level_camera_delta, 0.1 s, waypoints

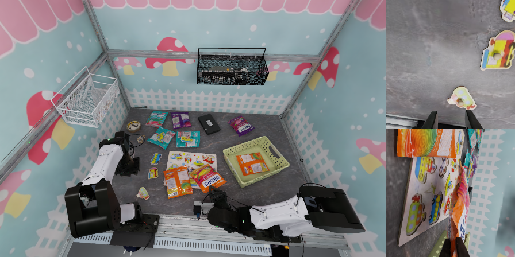R 93 739 256, -33 39 86, -16 -92 36, 7. L -282 732 323, 0 100 0, 98 0 20, 28. Camera 833, 1 77 64, 100 -1 0

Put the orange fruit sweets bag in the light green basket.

R499471500501500501494 L501499500500500499499
